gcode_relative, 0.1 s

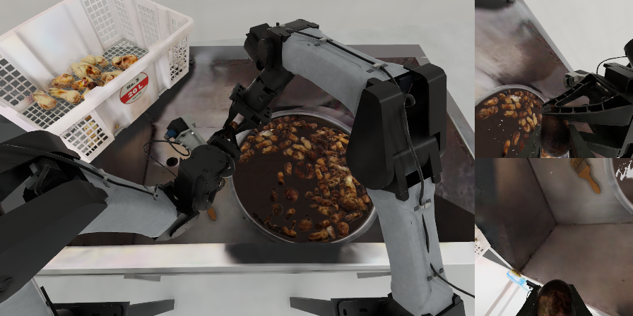R 400 -2 58, -22 56 -79, -38 -80 -46, 26. L 375 8 71, 93 -28 -25, 6 -56 83, 26. Camera 56 -4 552, 47 -2 -88, -2 -100 1

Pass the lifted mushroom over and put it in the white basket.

T1 G91 G1 X0.0 Y0.0 Z0.0 A0.0 B0.0 C0.0 S24.9
T2 G91 G1 X0.0 Y0.0 Z0.0 A0.0 B0.0 C0.0 S21.3
